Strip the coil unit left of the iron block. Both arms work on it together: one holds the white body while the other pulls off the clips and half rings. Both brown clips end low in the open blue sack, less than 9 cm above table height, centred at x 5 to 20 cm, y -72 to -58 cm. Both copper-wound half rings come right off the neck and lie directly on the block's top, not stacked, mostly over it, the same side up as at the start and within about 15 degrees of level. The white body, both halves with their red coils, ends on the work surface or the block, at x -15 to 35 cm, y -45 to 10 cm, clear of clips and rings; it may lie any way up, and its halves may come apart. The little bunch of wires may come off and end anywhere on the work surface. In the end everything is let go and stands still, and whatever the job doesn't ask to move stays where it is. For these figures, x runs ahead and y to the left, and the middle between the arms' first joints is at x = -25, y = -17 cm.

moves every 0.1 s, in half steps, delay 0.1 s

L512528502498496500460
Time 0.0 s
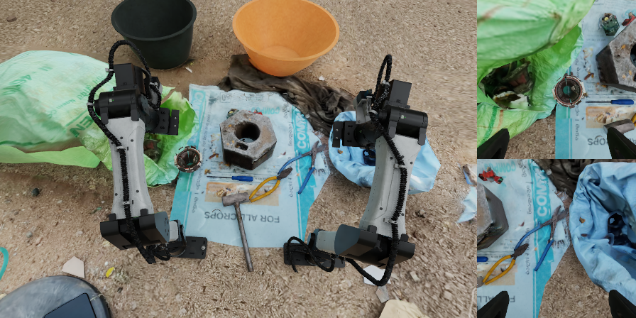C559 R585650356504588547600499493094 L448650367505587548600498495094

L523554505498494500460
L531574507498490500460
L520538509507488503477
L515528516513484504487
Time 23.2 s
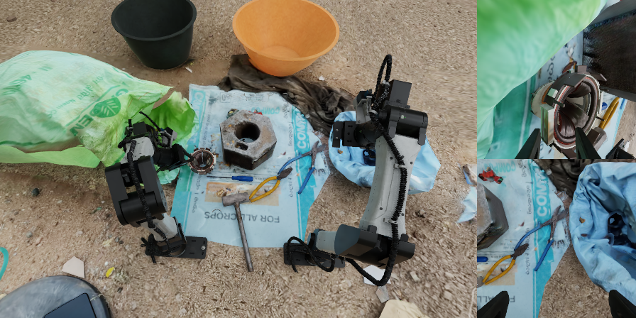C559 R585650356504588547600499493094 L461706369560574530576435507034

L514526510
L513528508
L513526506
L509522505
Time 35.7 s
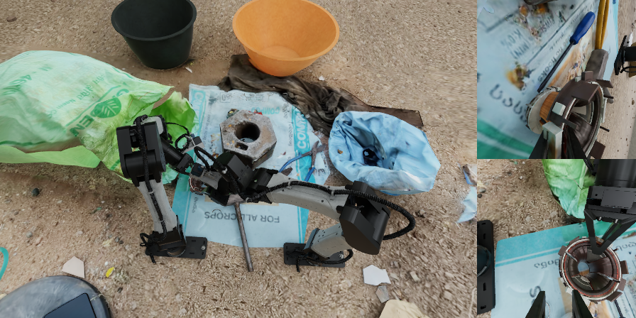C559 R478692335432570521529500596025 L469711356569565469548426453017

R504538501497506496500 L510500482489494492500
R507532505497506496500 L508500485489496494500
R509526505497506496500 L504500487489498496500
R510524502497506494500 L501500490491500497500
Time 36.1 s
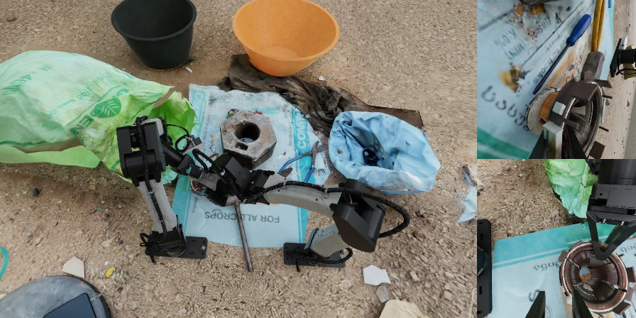C559 R477695335432570521529500596025 L470711355572562469546424455017

R512522502497506494500 L501500490492500499500
R514522502497506494500 L501500490494500499500
R514522502497506494500 L501500490494500499500
R514520502497506494500 L501500490494500499500
R514522502497506494500 L501500490494502499500
R514522502497506494500 L501500490494502499500
R514522502497506494500 L501500490494502499500
R514522502497506494500 L501500490494502499500
R514520502497506494500 L501500490494502501500
R512520502497506496500 L501500490494502501500
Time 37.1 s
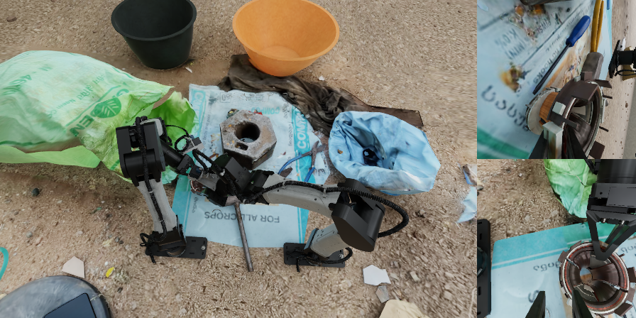C559 R477696335432571520529500596025 L470711355573561469546423456017

R510514502499506496500 L501500490494502501500
R509510505500506498500 L499500490494502501500
R507508505500506498500 L499500490494502501500
R507508503 L499500490494502501500
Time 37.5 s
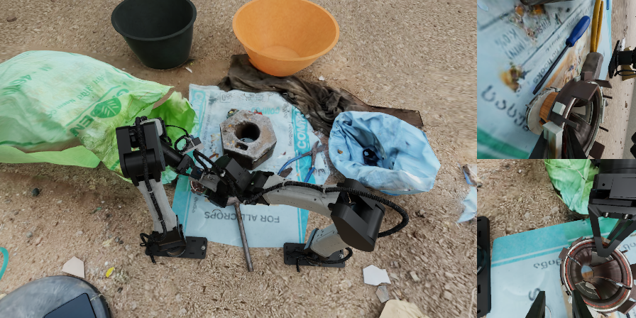C559 R477697335433571520529501596025 L470711355573561469546423456017

R507508503 L501500490494502501500
R507508503 L501500490494502501500
R507508503 L499500492494502501500
R507508503 L499500492
R507508503 L499500492
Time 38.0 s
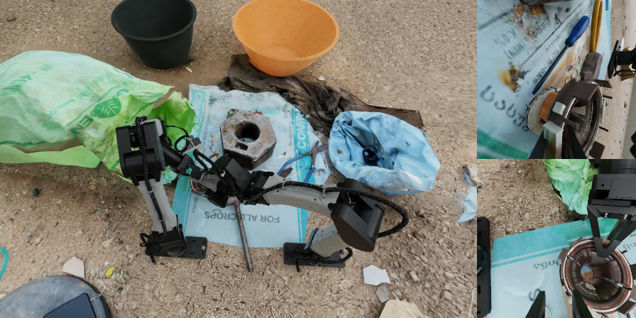C559 R477696335432571520530501595025 L470711355574560469546422457017

R507508503 L499500492
R507506503 L499500492
R505504503 L499500492
R505502503 L499500492
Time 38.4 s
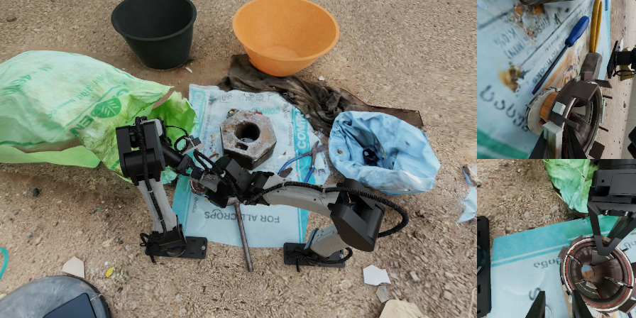C559 R477697335433571520530501595025 L470711355574560469545422457017

R505502503 L497500492
R493516509499502494500 L499500492
R484528515499504490500 L497500494
R482526515499504490500 L497500494
R476510518 L497500494
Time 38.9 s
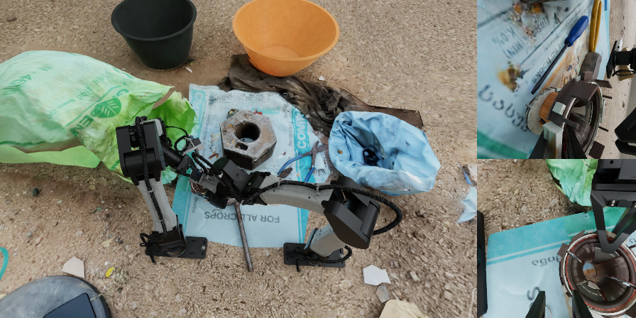C559 R477702335436575519531502595025 L470711354574560469545422457017

R474492518502502502500 L497500494
R472490518 L497500494
R474490516502502502500 L497500494
R476490516 L497500494
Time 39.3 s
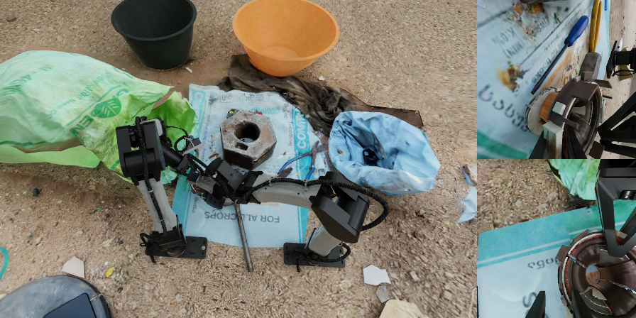C559 R475706336439577518531503595025 L470711354574560469545422457017

R476492514 L497500494
R478494513505502503500 L497500496
R479498511 L497500496
R483496511 L497500496
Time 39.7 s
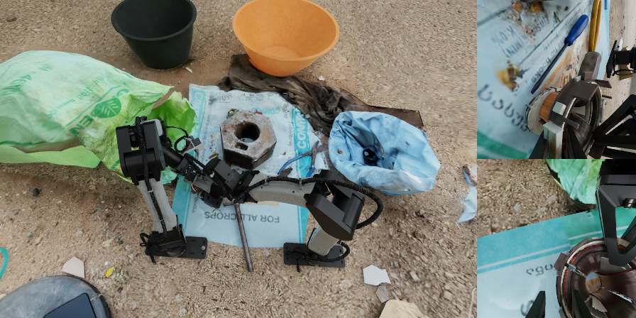C559 R473706337438576518531503595025 L470711354574560468545422457017

R489496510
R493496507
R495496507
R495496507
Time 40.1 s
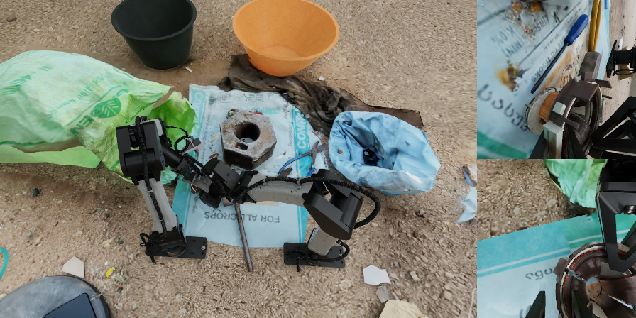C559 R472707337437575519531502595025 L470711354574560468545422457017

R495496507
R495496507
R495496505
R499496504
R500496502
R500494500 L501500506
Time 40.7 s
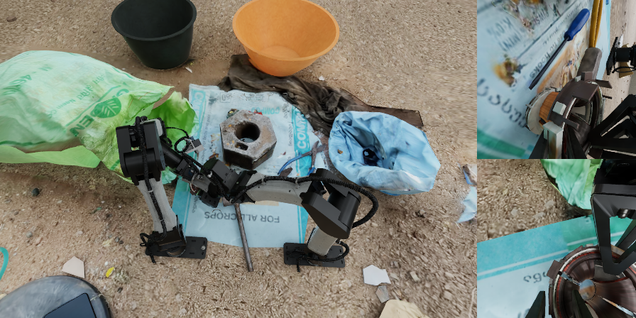C559 R472707338438576520532501595025 L470711353572560466546421458017

R500494500 L503500508
R500494500 L503500508
R500494500 L503500508
R500494500 L503500508
L503500508
L503500508
L503500508
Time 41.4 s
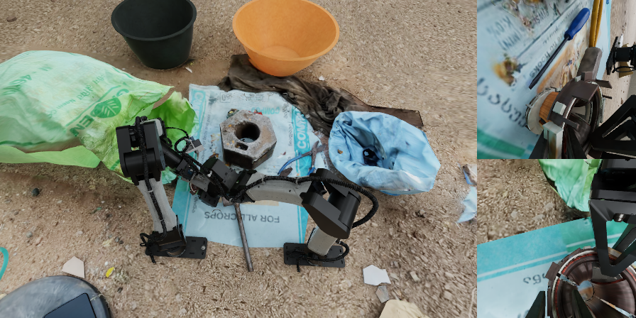C559 R471706338437575520532501595025 L470711353572560466546421459017

L501500508
L503500508
L501500508
L503500506
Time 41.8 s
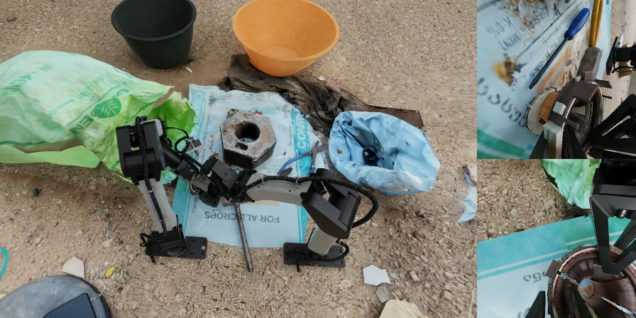C559 R472707338438576520532501595025 L470711353572560466546421459017

L503500506
L501500506
L501500506
L501500506
L503500506
R497494494 L503500506
R495492491 L501500506
R492492489 L501500506
R495492493 L501500506
R497494496 L503500506
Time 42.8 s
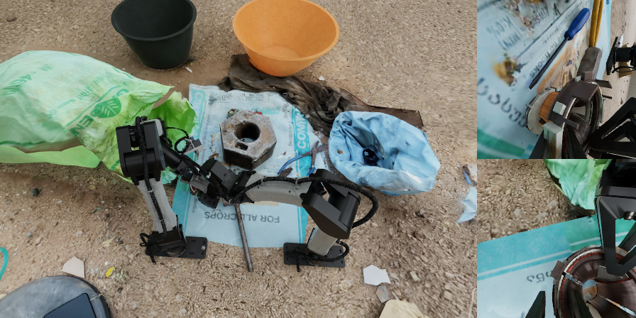C559 R471706336438576519531502595025 L470711353572560466546421459017

R500494500500502500495 L501500506
R502494500500502500495 L501500506
R500496500500502500490 L503500506
R502496500500502500490 L503500506
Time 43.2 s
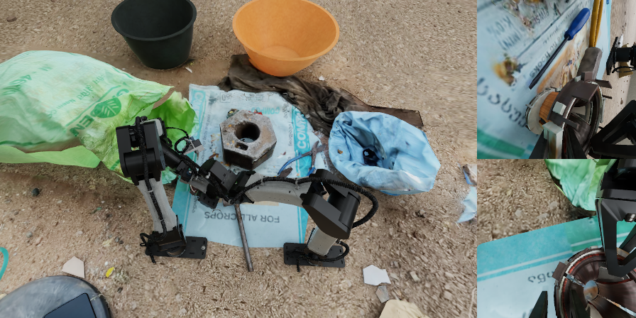C559 R471706337438576519531502595019 L470711353572560466546421459017

R500496500500502502491 L501500506
R500496500502502502494 L501500506
R500496500502502502495 L503500506
R500494498500500502495 L501500506
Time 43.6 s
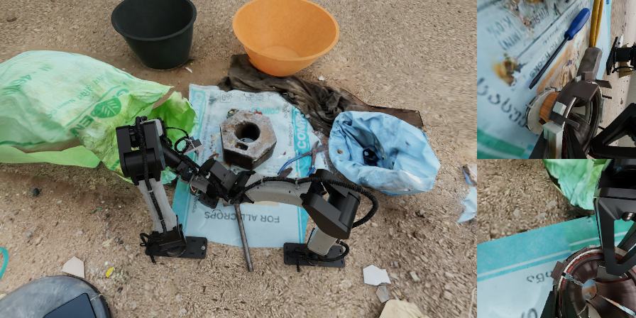C559 R471706337438576520532501595006 L470711353572560466546421459017

R499496496500500502495 L501500506
R499496496 L503500506
R497496496 L501500506
R497496496 L501500506
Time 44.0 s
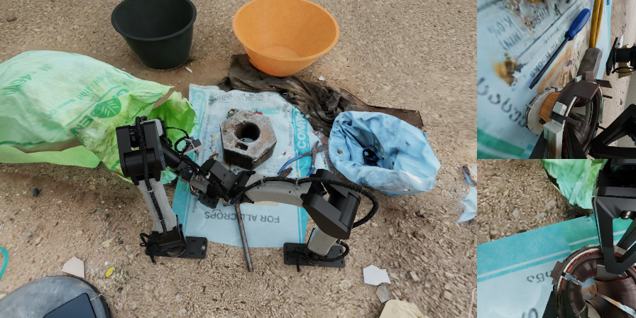C559 R471706337439576520534502594004 L470711353572560466546421459017

R497496496502496502505 L501500506
R497496496 L503500506
R497496496 L501500506
R497496496 L501500506
R497496496 L501500506
R497496496 L501500506
R497496496 L501500506
R497496496 L501500506
R497496496 L501500506
R497496496 L501500506
R497496496 L501500506
R497496496 L501500506
R497496496 L501500506
R497496496 L501500506
R497496496 L501500506
R497496496 L501500506
R497496496 L501500504
R497496496 L501500504
R497496496 L501500504
R497496496 L501500504
R498496498 L501500504
R498496498 L501500504
R498496498 L503500504
R498496498 L503500504
R497496496
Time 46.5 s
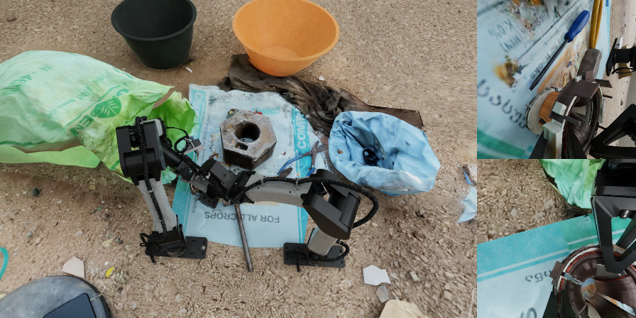C559 R471706337440577522534500594004 L470711353573560467545421458017

R495496495
R495496493
R495496493
R495496493499498504514
R495496493499498504510
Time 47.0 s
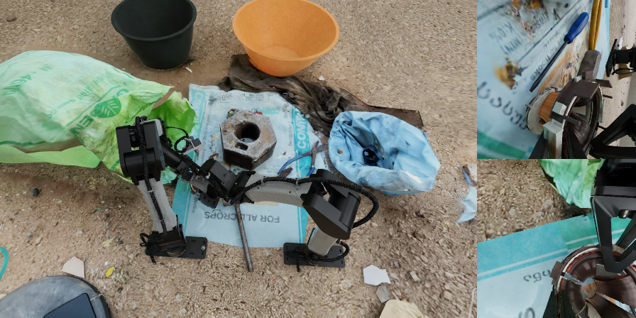C559 R472706338440577522534499594008 L470711354573560467545421458017

R495496495499498504505
R497496496
R498496498
R498496498
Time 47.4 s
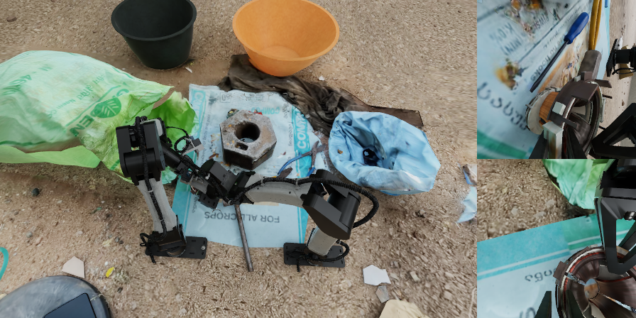C559 R471706337440577522532499595014 L470711354573560468545421458017

R498496498497502505500
R498494498497502505500
R498494498
R498494498
R498494498
R500494498
R498494498
R500494500
R500494500
R498494498
R500494498
R500494500
R500494500
R500496500
R500496500
R500496500
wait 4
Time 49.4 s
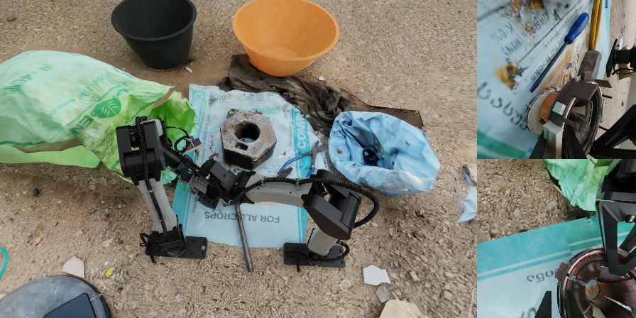C559 R471705337438576521532500595014 L470711354573560467545421458017

hold
R502504500
hold
R502504500
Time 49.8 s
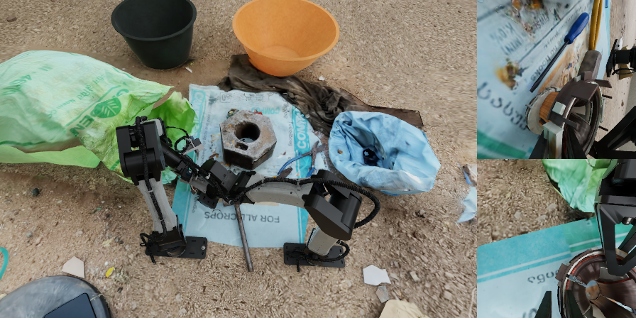C559 R471705337438576521533500595014 L470711354573560467545421458017

R502504500
R502504500
R504504499
R502504500
R504504499500500498495
R502504500500500498495
R504504499498500498495
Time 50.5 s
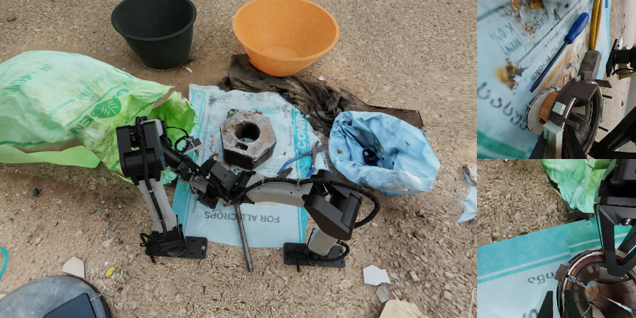C559 R471705337438575521533500594008 L470711354573560467545421458017

R502504498498498498495
R502504498498498498495
R501506496
R501504496
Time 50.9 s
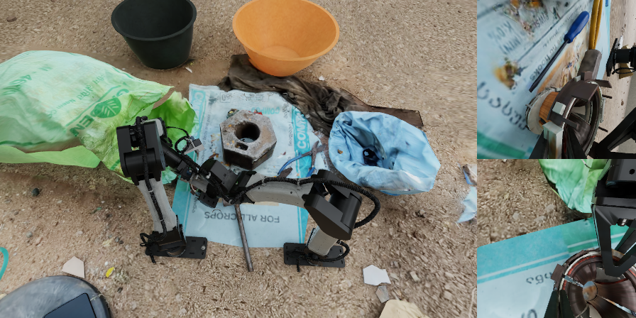C559 R471705337438575522533500594002 L470711353573560467545421458017

R501504496
R501504496498498498505
R501504496
R501504496
R501504496
R501504496
R501504496
R501504496
R501504496
R501504496
R501504496
R501504496
R501504496
R501504496
R501504496
R502504498
R505504503
R505504507
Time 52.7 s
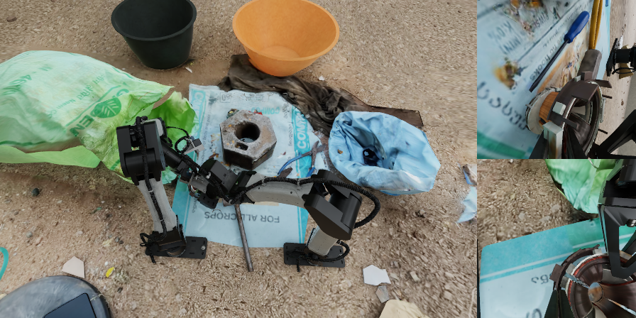C559 R470705336437575518531503595002 L470711353573560467545421458017

R505504507504504497500
R503502508
R503502508
R503502508
R503502508
R503502508
R503502508
R503502506
R493502497
R482500487500504500500
R472498478
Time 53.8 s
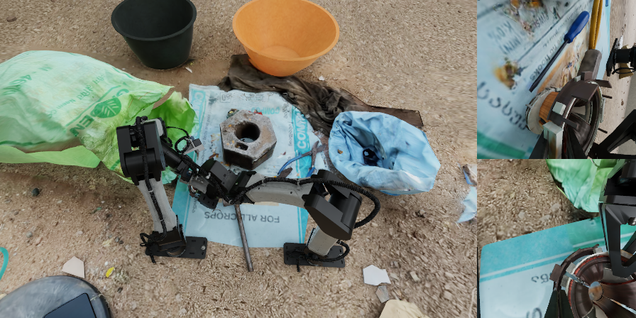C559 R470705335437576519531502595002 L470711353573560467545421458017

R466496475
R473474482
R480452491498506500500
R500424498500506500500
